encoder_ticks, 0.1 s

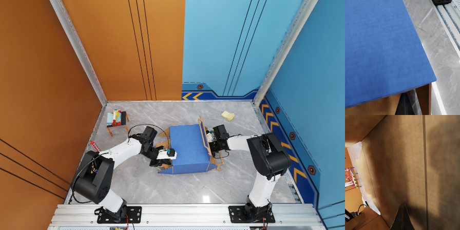R joints 17 107 51 -7 -43 34, 321 -89 14, 11 74 -66, -7 -66 -75, 0. L joints -25 89 52 -40 44 72, 217 78 82, -15 -70 -70, -98 21 0, 0. Camera -135 49 875, 65 1 -76, 0 -100 -1
2239,3264,2629,1965,1560,2440,0,1767,3066,2638,1596,2551,2873,0

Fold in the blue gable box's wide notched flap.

2245,3273,2626,1960,1575,2448,0,1798,3041,2607,1588,2544,2889,0
